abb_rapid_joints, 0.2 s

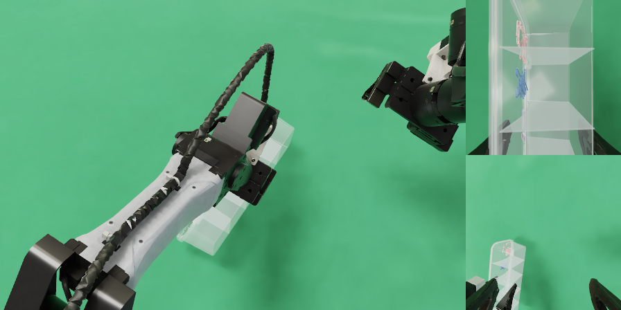R joints -8 97 91 -61 -14 27, 395 -247 201, 41 18 -89, -45 -81 -37, 92. L joints -35 109 79 -39 -2 1, 362 -18 76, 32 -19 -93, -58 -81 -4, 70. Camera 65 18 807, 41 -3 -91, -6 -100 0
T_ROB_R: MoveAbsJ [-7.9,96.7,90.9,-61.1,-13.8,26.9], vmax, fine, tool0;
T_ROB_R: g_MoveTo 92.1;
T_ROB_L: MoveAbsJ [-34.9,109.3,79.5,-38.6,-1.5,1.5], vmax, fine, tool0;
T_ROB_L: g_MoveTo 70.2;

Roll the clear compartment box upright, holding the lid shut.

T_ROB_R: MoveAbsJ [-8.1,96.9,90.8,-61.1,-14.4,26.7], vmax, fine, tool0;
T_ROB_R: g_MoveTo 93.0;
T_ROB_L: MoveAbsJ [-39.6,107.8,77.0,-35.6,-19.4,2.2], vmax, fine, tool0;
T_ROB_L: g_MoveTo 58.9;
